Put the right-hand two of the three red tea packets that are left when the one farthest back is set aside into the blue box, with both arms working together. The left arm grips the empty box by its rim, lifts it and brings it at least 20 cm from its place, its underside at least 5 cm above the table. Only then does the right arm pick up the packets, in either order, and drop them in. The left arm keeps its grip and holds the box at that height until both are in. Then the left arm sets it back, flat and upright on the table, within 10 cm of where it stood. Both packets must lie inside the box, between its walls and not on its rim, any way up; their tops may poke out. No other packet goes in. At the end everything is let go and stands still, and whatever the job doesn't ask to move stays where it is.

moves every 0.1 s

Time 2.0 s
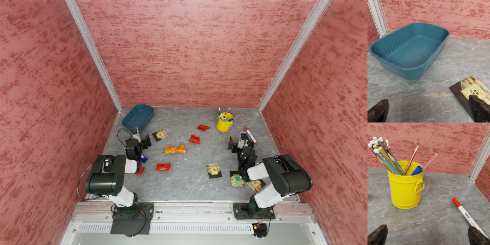C551 R585694377511515598599490490092 L430697383489531595599492514093

L497499503498498497495
L494498505495496495495
L488495510490490488485
L483489515487485483488
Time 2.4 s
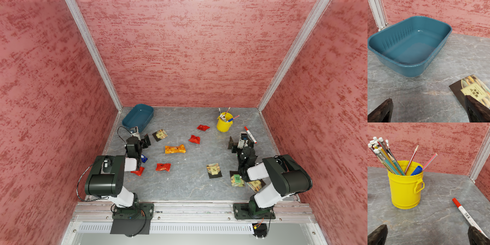C551 R585694377511515598599490490092 L430697385489537592598487517081

L478489516483478479482
L476498511478473477488
L475508505474469476483
L474515501471466477489
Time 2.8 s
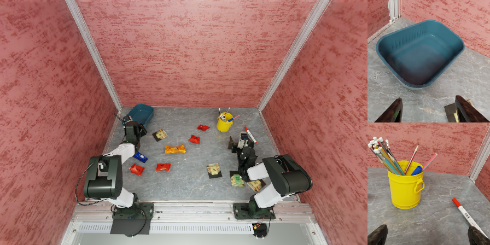C551 R585694377511515598599490490092 L425689394479552583587470540059

L473522498470463479489
L472524495470461481494
L472521492472461485500
L472517490475462488500
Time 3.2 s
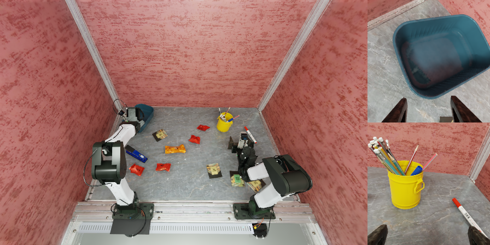C551 R585694377511515598599490490092 L419692400468574560562468572051

L474515488478467492500
L475514487480470495500
L479512485484477497500
L482510485487482499500
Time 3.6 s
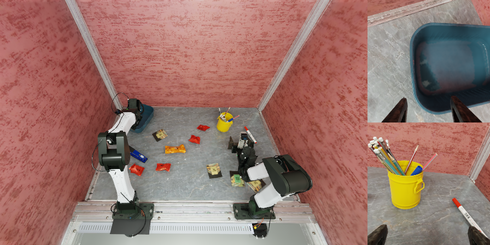C551 R585694377511515598599490490092 L414694402462583541540475588051

L486507483490488501500
L489504487492492502500
L491503489494495502500
L491502492495496503500
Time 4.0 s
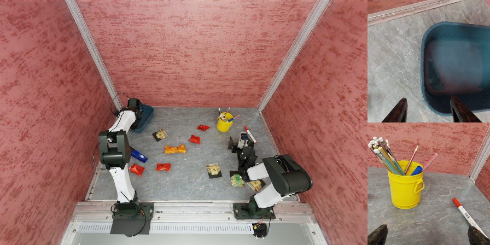C551 R585694377511515598599490490092 L413695400461585535534479591051

L491502493496496503500
L491501494496497503500
L492501494496497503500
L492501494496497503500
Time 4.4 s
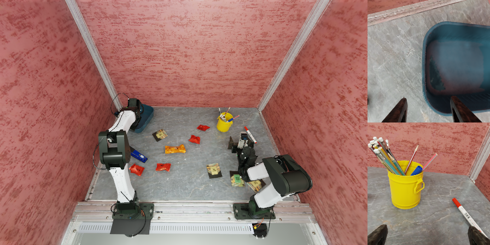C551 R585694377511515598599490490092 L413695400461586534534479592051

L491501495496497503500
L492501495497497503500
L492501495497497503500
L492501495497497503500
L492501495497497503500
L492501495497497503500
L492501495497498502500
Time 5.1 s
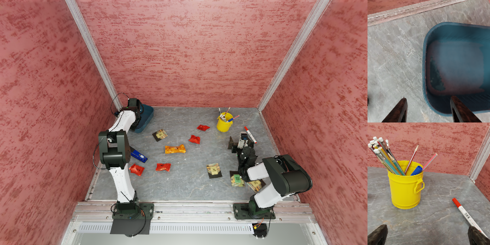C551 R585694377511515598599490490092 L413695400460585534533479592051

L492501495497498502500
L493501495497498502500
L494501496497498502500
L494501496497498502500
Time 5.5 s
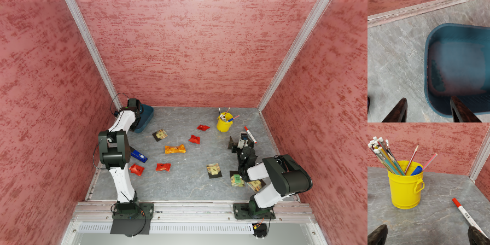C551 R585694377511515598599490490092 L412695399460586533533480592051

L494501497497498502500
L495501497497498502500
L495501497498498502500
L495501496498499502500
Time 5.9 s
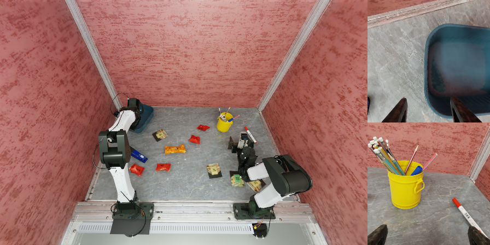C551 R585694377511515598599490490092 L412695399460586532533480592051

L495501496498499502500
L495501496498499502500
L491507498498499502500
L487513501
L481524506
L478533508497500501500
L480535508497501501500
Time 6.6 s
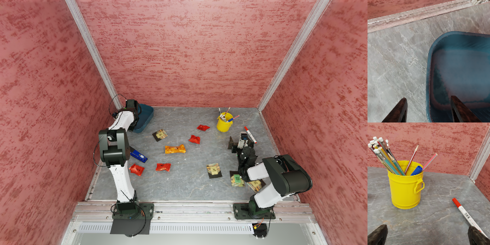C551 R585694377511515598599490490092 L407701401458585531531481593051

L487526506498502501500
L492520505
L494517506
L494519505
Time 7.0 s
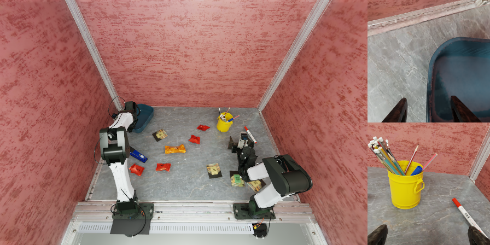C551 R585694377511515598599490490092 L404705404457585532532481593051

L494521502
L495519501498502499500
L497516500498502499500
L497515501
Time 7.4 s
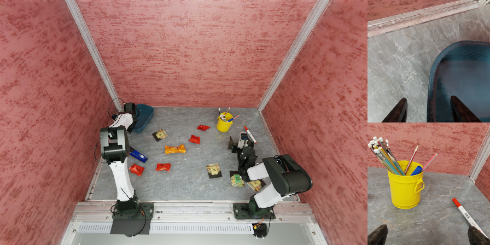C551 R585694377511515598599490490092 L402709405457584532532481593051

L497516500498501499500
L497517500497501499500
L498514499498501498500
L499511499498502499460
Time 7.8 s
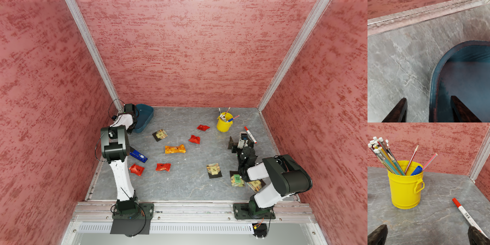C551 R585694377511515598599490490092 L401711405457585531532482593042

L499507499498502499460
L500507499498502499468
L500507498498501499489
L500507498
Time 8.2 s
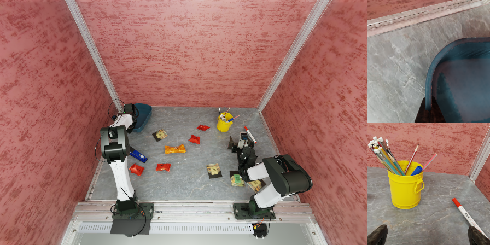C551 R585694377511515598599490490092 L401711406457585532532481593004

L501507498
L501507498
L501507498
L500507498
L501507498
L501507498
L500506498
L500507498
L501507498
L501507498
L500506498
L501506498
L501506498
L501507498
L501507498
L500506498
L501507498
L501506498
L501506498
L501506498
L501506498
L501507498
L501506498
L501506498
L501506498
L500506498
L501506498
L501506498
R493498499498498498500 L501497498
R486497497495496497500 L500489498
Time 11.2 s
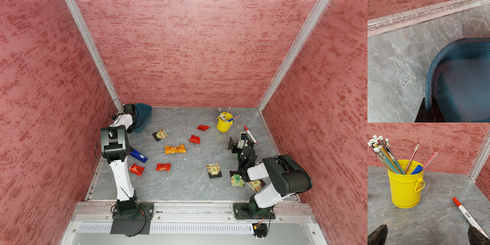C551 R584695377511517598599489491092 L401711406457585532532482593004

R472493495489491493500 L501467498
R461488495485486489500 L501446498499502499498
R455492496478482485500 L503427496501510500498
R453505494471479482500 L506416494503517500498
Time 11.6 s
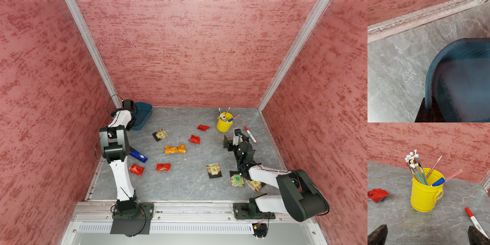C551 R571685377498523597598482506092 L402704405461587529537486592004

R454520493466476479500 L516421479504524500498
R454528491464474478500 L525425471506529500498
R455529491464471479500 L534444463507532501498
R455529492464470481500 L539464460505533501498
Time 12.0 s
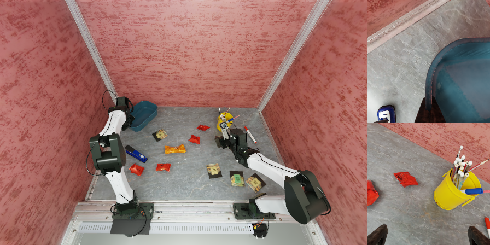C551 R557686380482551584588471536092 L408689394471588537558486580004

R455529493465468483500 L540478465506533501498
R455528492466467484500 L540482471507533500498
R454528493467466486500 L540479477510531500498
R454528494468466488500 L538475480511529500498
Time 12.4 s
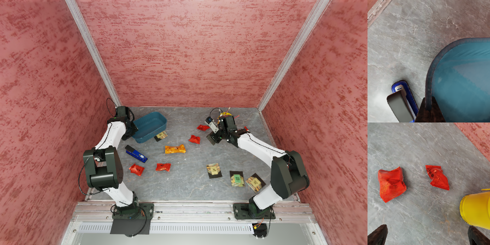C551 R542691385469575558569475568092 L418691380484590540579487560004

R456527494470468491500 L534475484512525500498
R460526493471470493500 L532476485511522500498
R466524491474475495500 L528479487511517500498
R471521490477478496500 L525480488510514500498
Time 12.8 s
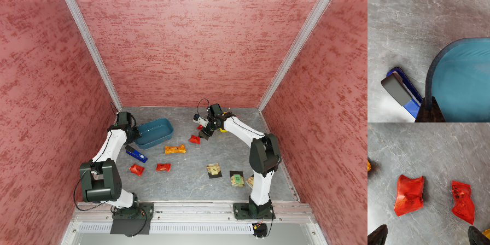C551 R529697391463587532548489587092 L426690372493590544589486544004

R479517486482483497500 L520480493510511499498
R484514485485487498500 L516480497510508499498
R492510482488492498500 L511481501509506499498
R496506484491494499500 L509481503509504500498
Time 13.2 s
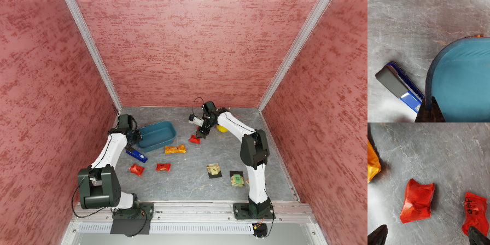C551 R525700390462591519538497592092 L429690369496589545591485538004

R498504486493496499500 L507481505509503500498
R498503489495497500500 L507481505509502500498
R497503491495497500500 L506481505509502500498
R497503491496498500500 L506480505509502500498
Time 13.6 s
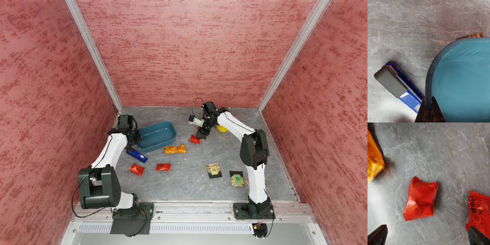C551 R525700389462591517537498593092 L429690369496589545592485537004

R497503491496498500500 L506480505509502500498
R497503491496498501500 L506480506509502500498
R497503492496498501500 L506480505509502500498
R497503491496498501500 L505480505509502500498
R497503492496498500500 L505480505509502500498
R497504492496498500500 L505480505509502500498
R497504492496498500500 L505480505509502500498
R497503492496498500500 L505480505509501499498
R497503492496498500500 L505483505508501499498
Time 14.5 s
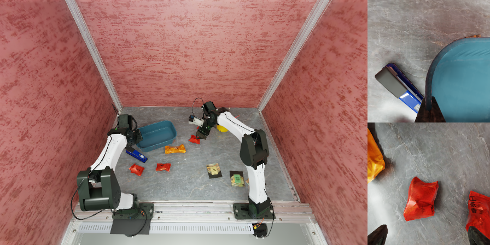C551 R525700389462591517537498593092 L429688369496588547592484536004

R497503492496498500500 L505487505506501499498
R498503492496498500500 L504488505506501499498
R497503492496498500500 L504488505506501499498
R497503493496498500500 L504488505506501499498
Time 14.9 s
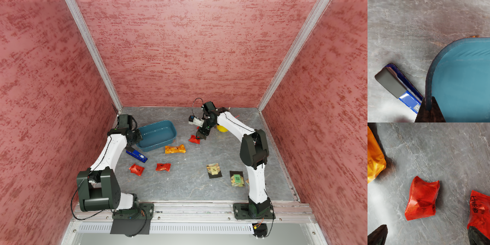C551 R525700389462591516537499593092 L429688370497588547592484536004

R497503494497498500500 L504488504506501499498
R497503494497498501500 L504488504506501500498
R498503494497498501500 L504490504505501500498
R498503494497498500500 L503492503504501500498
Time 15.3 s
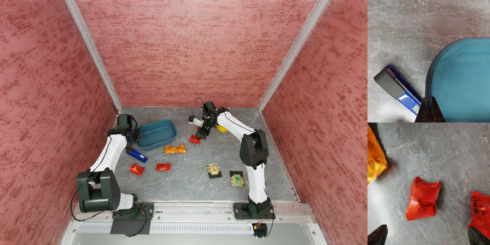C551 R525700389462591516537499593092 L430687370497587549592483535004

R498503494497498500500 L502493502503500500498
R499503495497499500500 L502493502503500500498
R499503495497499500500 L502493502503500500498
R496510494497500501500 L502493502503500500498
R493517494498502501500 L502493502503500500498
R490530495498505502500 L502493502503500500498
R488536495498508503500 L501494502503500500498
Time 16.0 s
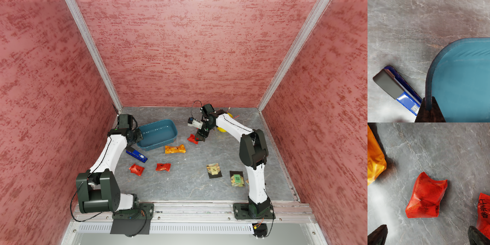C551 R523705387462591515538501592092 L430686370497586550592483534004

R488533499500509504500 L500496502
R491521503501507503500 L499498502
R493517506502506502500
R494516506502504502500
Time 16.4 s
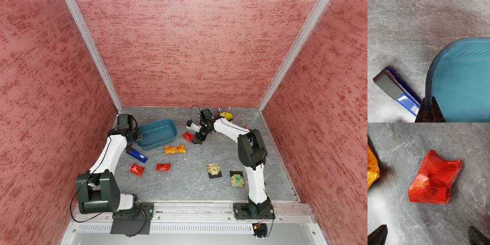C551 R520711387460590518543501590092 L431685370497586551592483534004

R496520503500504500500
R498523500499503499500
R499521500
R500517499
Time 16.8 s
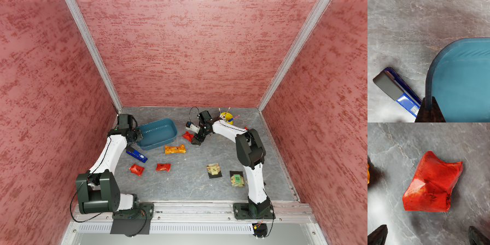C551 R519715388459589519545501589092 L431685371497586551592483534004

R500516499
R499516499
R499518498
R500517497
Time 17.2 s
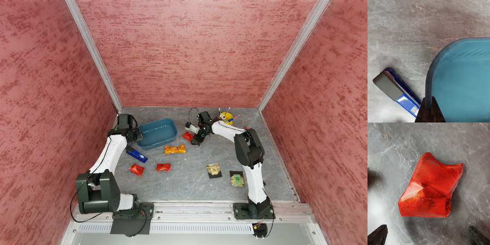C551 R518717389459589520545501589092 L430685371497586552592482534004

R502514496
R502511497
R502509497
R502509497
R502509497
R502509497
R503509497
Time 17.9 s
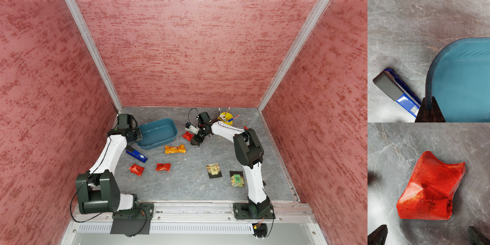C551 R518719389459589520545501589092 L431685371497586552592482534004

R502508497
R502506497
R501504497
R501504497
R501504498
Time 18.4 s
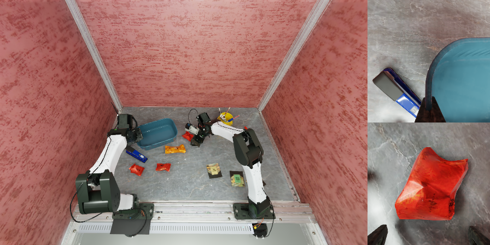C551 R519720388460590519546501589092 L431685371497586552592482534004

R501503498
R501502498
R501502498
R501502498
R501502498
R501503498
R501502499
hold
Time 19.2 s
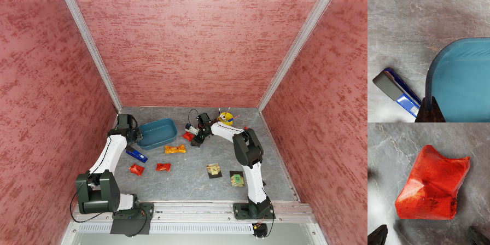C551 R519720388461590519546501589092 L431685371497586552592482534004

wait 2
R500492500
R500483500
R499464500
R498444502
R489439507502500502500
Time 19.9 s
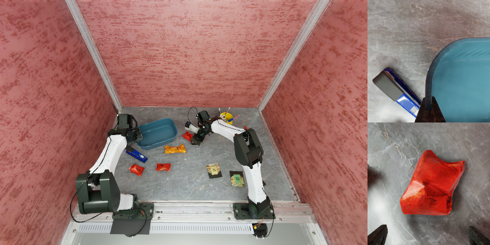C551 R518714389461590518546502589092 L431685371497586552592482534004

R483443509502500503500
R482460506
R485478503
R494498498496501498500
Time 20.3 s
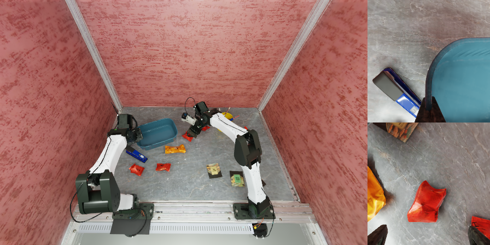C551 R512700393457587523545498589092 L431685371497586552592482534004

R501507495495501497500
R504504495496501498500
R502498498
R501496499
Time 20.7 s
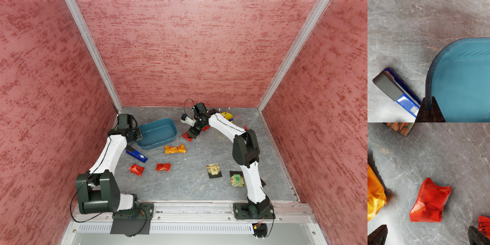C551 R512703392459589520546501589092 L431685371497586552592482534004

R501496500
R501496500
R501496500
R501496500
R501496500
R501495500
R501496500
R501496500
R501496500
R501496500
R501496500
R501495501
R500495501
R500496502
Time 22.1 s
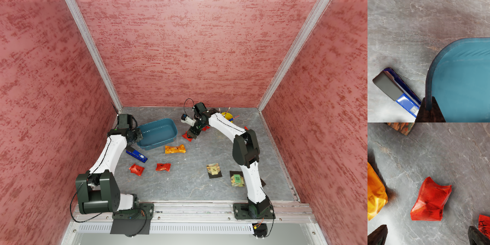C551 R512702392460589519546502589092 L431685371497586552592482534004

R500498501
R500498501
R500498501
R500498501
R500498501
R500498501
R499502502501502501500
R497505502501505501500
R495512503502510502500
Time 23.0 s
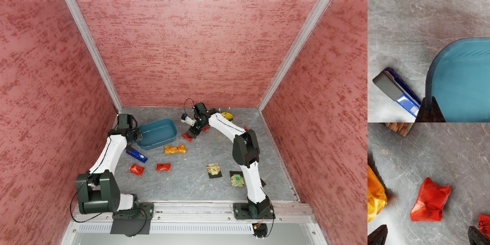C551 R512703392460589520549502587092 L431685371497586552592482534004

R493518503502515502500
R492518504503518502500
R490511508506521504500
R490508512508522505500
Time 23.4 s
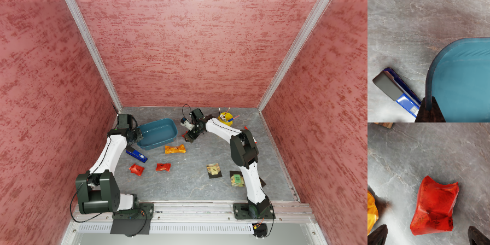C551 R510713390464590524562503579092 L431685371497586552592482534004

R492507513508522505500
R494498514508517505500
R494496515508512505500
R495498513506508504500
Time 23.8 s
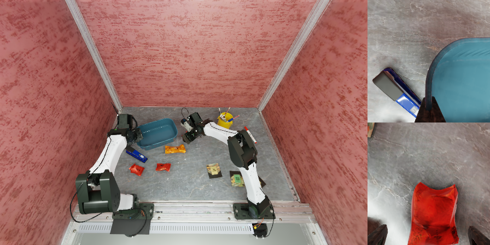C551 R508716392466588532573502569092 L431685371497586552592482534004

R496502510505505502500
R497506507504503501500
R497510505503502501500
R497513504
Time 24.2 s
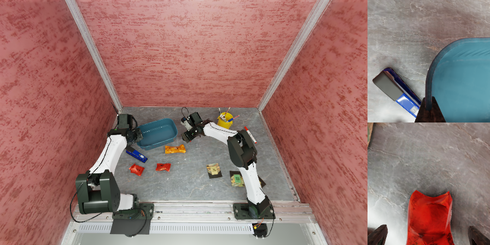C551 R507716394466587536575502566092 L431685371497586552592482534004

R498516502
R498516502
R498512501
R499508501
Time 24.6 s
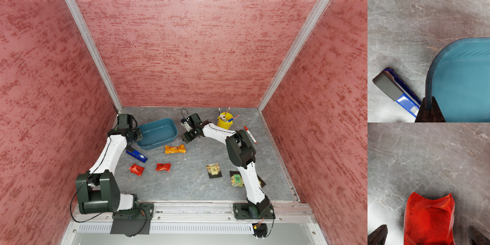C551 R507719395466587536575502566092 L431685371497586552592482534004

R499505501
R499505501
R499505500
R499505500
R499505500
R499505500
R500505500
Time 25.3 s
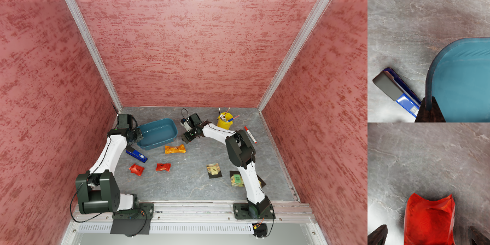C551 R507719395466587537575502566092 L431685371497586552592482534004

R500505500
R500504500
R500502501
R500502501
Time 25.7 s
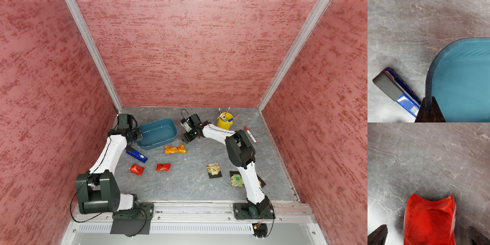C551 R507720395466586537575501566092 L431685371497586552592482534004

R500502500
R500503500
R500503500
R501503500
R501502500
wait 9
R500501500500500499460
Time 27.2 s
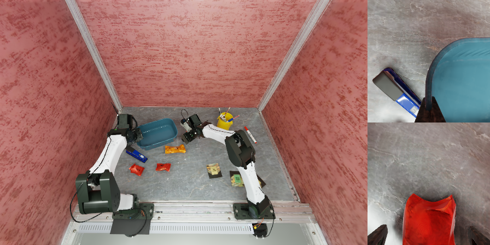C551 R507720395466586537575501566083 L431685371497586552592482534004

R500501500500500499460
R500500499500500500460
R499499499500500500460
R500499499500500500460
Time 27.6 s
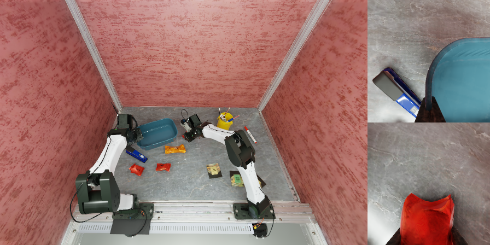C551 R507721395466586538575501566049 L431685371497586552592482534004

R500499499500500500460
R499499499500500500460
R500490499
R501481499
R503459497500499501490
R505437496500498503490
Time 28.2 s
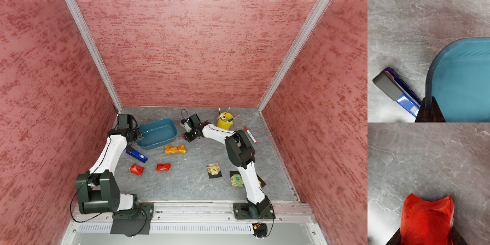C551 R508720394467587536575501566049 L431685371497586552592482534004

R506414496502495507490
R505394498504493513490
R505386498505490517490
R507388495505488519490
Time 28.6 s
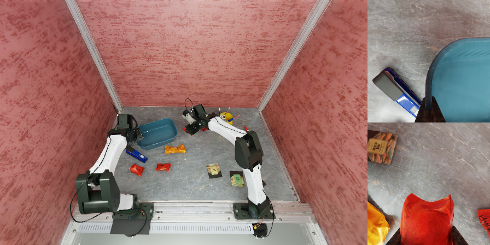C551 R509700395460584537573505568049 L431685371497586552592482534004

R502396488503486519490
R496402481502485519490
R478409473502484519490
R465415466502485518490
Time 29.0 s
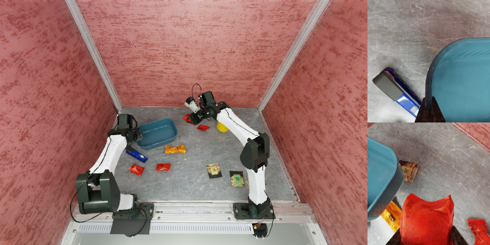C551 R507672396441573535564515576049 L431685371497586552592482534004

R449430460502487516490
R435445456501488514490
R428470457499492510490
R428488464497496506490
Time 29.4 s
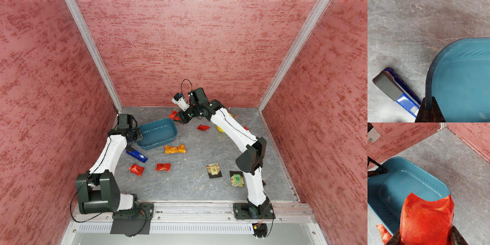C551 R486657383428563529551519584049 L431685371497586552592482534004

R434510475497500503490
R441522484497503501490
R454528492499504501490
R462525500501504503490
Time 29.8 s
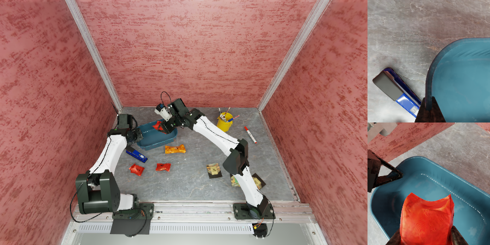C551 R466669375430567524550522584049 L431685371497586552592482534004

R472520506503504504490
R478520509503503505490
R482520508503502504490
R485518507503502504490
